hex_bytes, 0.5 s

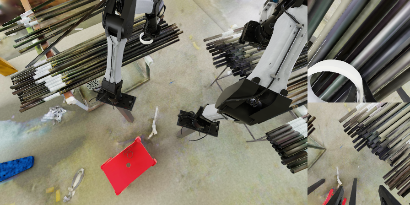R 364 420 396, 13 90 43, 95 1 -30, 56. L -5 687 682, 4 99 16, 95 1 -30, 10. Camera 712, 0 94 34, 100 0 0

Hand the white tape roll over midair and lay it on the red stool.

7C45A6A51ADE8749678F873F9E164D52587E706FFF
